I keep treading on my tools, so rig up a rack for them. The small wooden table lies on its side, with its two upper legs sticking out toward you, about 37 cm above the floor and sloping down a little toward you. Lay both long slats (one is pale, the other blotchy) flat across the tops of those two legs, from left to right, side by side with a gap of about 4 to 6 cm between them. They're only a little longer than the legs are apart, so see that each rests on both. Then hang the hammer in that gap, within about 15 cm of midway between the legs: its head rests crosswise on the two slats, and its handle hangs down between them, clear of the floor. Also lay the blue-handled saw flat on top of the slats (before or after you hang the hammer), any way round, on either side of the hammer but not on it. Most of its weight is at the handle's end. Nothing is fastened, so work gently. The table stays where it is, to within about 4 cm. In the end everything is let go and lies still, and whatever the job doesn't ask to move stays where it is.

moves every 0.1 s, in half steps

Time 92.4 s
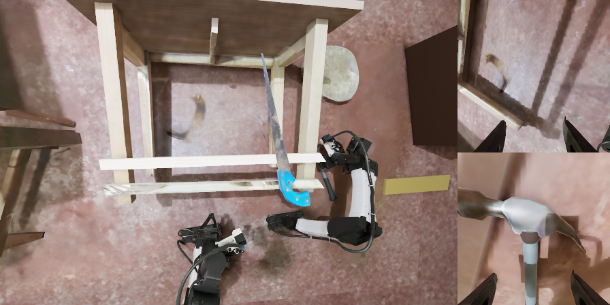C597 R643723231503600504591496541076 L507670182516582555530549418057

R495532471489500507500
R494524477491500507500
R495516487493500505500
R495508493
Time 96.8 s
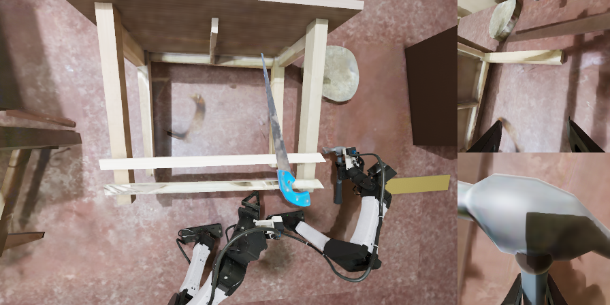C597 R655708226510591540596481519022 L547669201549566557519555419065

R493318523580526489490 L531632526492464495500
R486314521584526489490 L539628532494458495500
R476314519585524493490 L560614539497452492500
R468318521587522500490 L574602544501446488500
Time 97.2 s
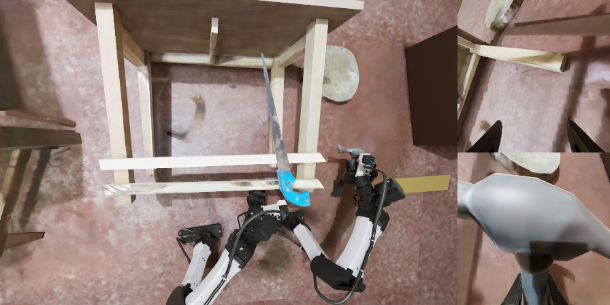C597 R654690229521573565596472501022 L557686206544564562531554422065

R463322542587516510490 L589574546508444481500
R459322560587512516490 L594558545513442475500
R438322570582506523490 L594536543520440468500
R415324563579500529490 L598508543525438458500
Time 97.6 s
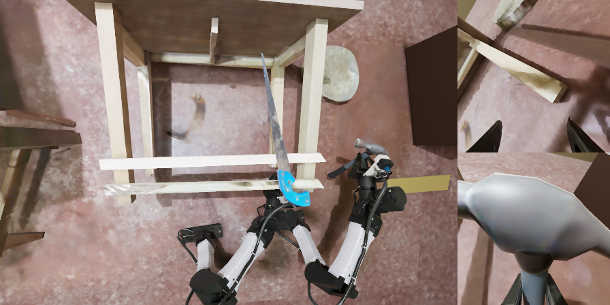C597 R649670241524542587597482482022 L580701212535554576555554437065

R394322545575498530490 L590478544532440451500
R388316526575500529490 L580466543532442447500
R388338490564502525490 L566460544532444449500
R394362458556502524490 L562456543532446449500
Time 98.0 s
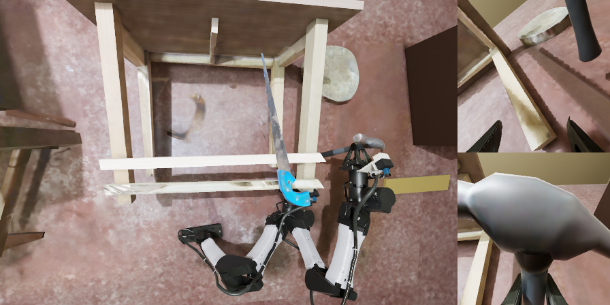C597 R629656248513522597599502486022 L597698218525533591581544462065

R420398445542502517490 L562452541534448449500
R443416447537504510490 L564450537534450451500
R476422461532506504490 L557452532527456457500
R495420471528508499490 L551454528525462460500
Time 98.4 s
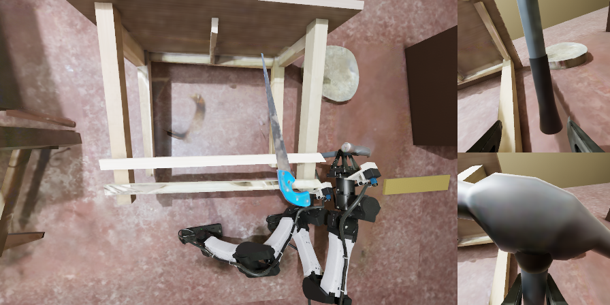C597 R618656244509518598599509489022 L611691224511512599596525486065

R505412476528510497490 L540456523518472466500
R505408476530508497490 L530466517513480475500
R502408478531508495490 L515480510508488485500
R500408478531506495490 L506490505505492492500
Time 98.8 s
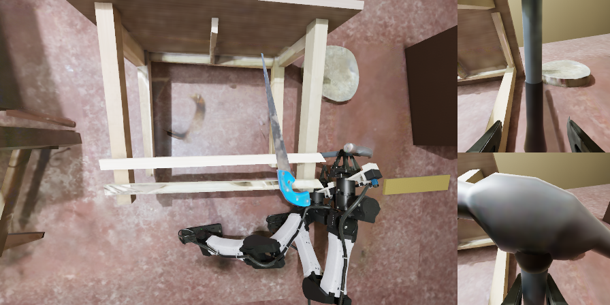C597 R619654244511514598599510487022 L616686227503504600599513496065

R498420478525504497490 L502496502502494496500
R500444484516502498490
R500466496508502499490 L504498500
R502476502
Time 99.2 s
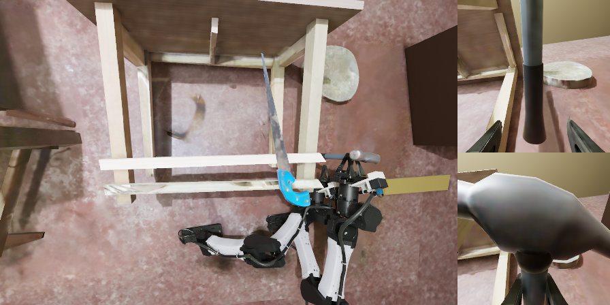C597 R619648241513507599599510487022 L616686228502503600599512498065

R502478502
R500480502
R500490502
hold
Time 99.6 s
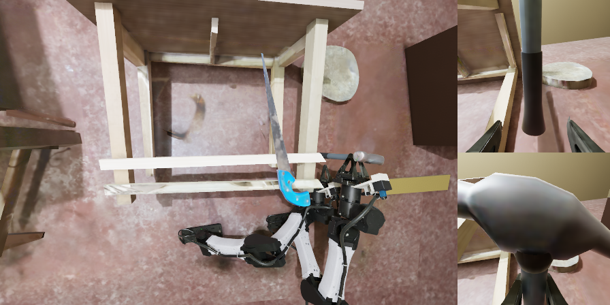C597 R619644241513505599599510486022 L616686227501503600599512499065

R500506504
R500506504
R500506504
R502504502
hold
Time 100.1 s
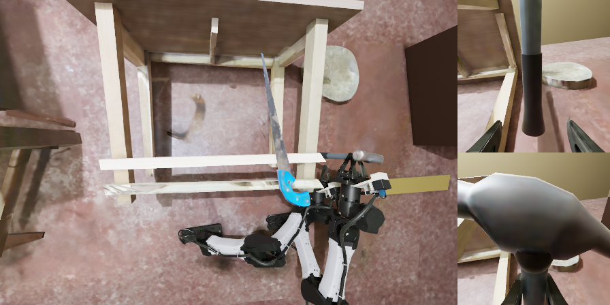C597 R619645241513505599599510486022 L616686227501503600599511499065

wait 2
L503500525498506500500
L509500549498508500500
L509502563498510500500
L500506576498506500500
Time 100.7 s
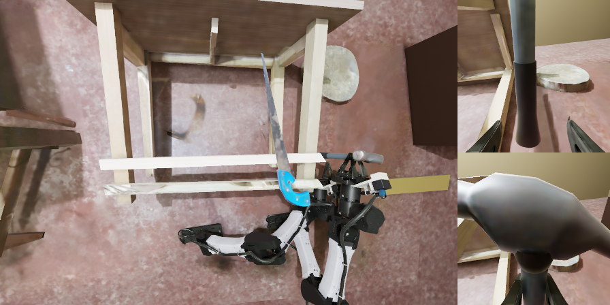C597 R619645241513506599599510486022 L618685232503502600599510497065

L492510574496504502500
L495508564496506502500
L497504548
L496502540498504498500
